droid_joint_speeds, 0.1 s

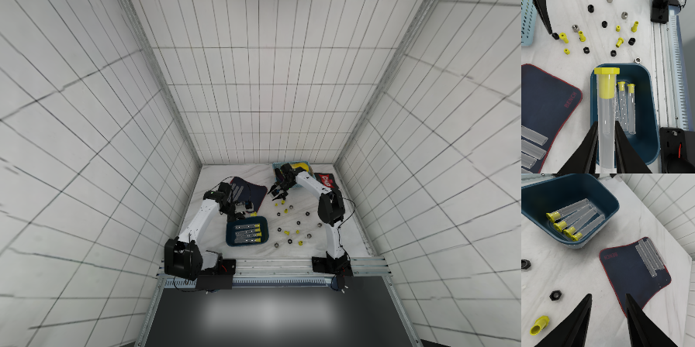R joints 32 125 108 -64 -47 -108, 354 4 135, -22 71 -67, 72 58 38, 44. L joints -12 75 61 -68 35 72, 211 162 166, 0 -58 -81, -100 -5 4, 18. Camera -126 69 923, 64 0 -76, -1 -100 0

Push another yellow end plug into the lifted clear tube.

[-0.07, 0.03, 0.08, -0.17, 0.28, 0.13, 0.53, -0.33, -0.31, -0.43, 0.16, -0.29, -0.32, 0.96]
